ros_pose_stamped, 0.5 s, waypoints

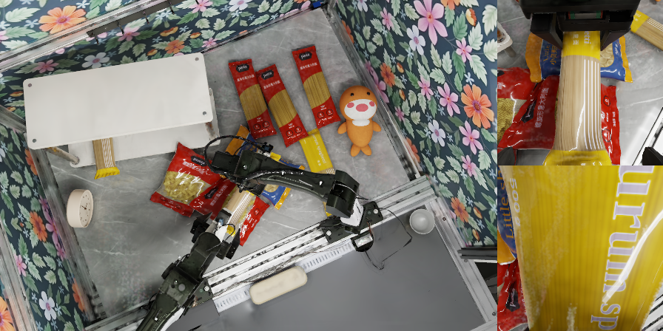R 238 -45 157, -4 -2 -100, -81 -59 4, 57. L 150 80 230, 43 -59 -68, -81 -59 0, 92. Camera 51 44 1524, 17 -7 -98, -41 -91 0
right_pose: {position: {x: 0.2381, y: -0.0449, z: 0.1572}, orientation: {x: 0.892, y: -0.452, z: -0.011, w: 0.017}}
right_gripper: {position: 0.0567}
left_pose: {position: {x: 0.1501, y: 0.0802, z: 0.2298}, orientation: {x: 0.817, y: -0.415, z: 0.358, w: 0.180}}
left_gripper: {position: 0.0922}

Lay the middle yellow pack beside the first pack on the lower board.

right_pose: {position: {x: 0.2394, y: -0.0408, z: 0.1679}, orientation: {x: 0.891, y: -0.454, z: 0.000, w: 0.000}}
right_gripper: {position: 0.0379}
left_pose: {position: {x: 0.1604, y: 0.0686, z: 0.2059}, orientation: {x: 0.817, y: -0.415, z: 0.353, w: 0.189}}
left_gripper: {position: 0.0923}
